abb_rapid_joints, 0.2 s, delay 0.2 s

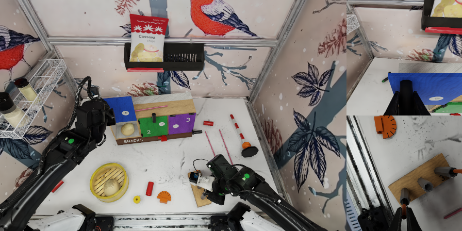R joints 39 45 38 -66 -10 -30, 104 -184 115, 11 32 -94, 94 -33 0, 5. L joints -26 65 68 -25 -31 -12, 358 227 354, 93 13 -34, 14 -99 -1, 17. Camera -116 -31 883, 63 -2 -77, -1 -100 2
T_ROB_R: MoveAbsJ [38.9,44.8,38.3,-65.7,-10.0,-29.8], vmax, fine, tool0;
T_ROB_R: g_MoveTo 5.2;
T_ROB_L: MoveAbsJ [-25.9,65.0,67.6,-24.8,-30.6,-11.7], vmax, fine, tool0;
T_ROB_L: g_MoveTo 16.8;

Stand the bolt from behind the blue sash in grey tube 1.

T_ROB_R: MoveAbsJ [38.6,44.7,37.2,-64.0,-10.1,-30.1], vmax, fine, tool0;
T_ROB_R: g_MoveTo 0.0;
T_ROB_L: MoveAbsJ [-26.0,64.9,67.0,-24.4,-30.6,-12.1], vmax, fine, tool0;
T_ROB_L: g_MoveTo 0.0;
